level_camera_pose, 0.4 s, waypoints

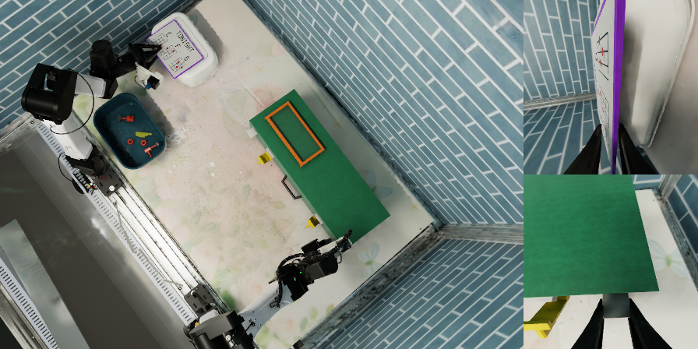R 215 1196 -68, 58 71 40, 56 1 -83, 28. L -342 1199 564, 78 31 54, -24 95 -20, 23. Camera 1269, 0 99 13, 100 0 0
R554799233558571540556501417028 L415800391578531554476595480023

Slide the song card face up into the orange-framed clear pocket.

R551804232553575538557501418022 L415800391578532554475595480024
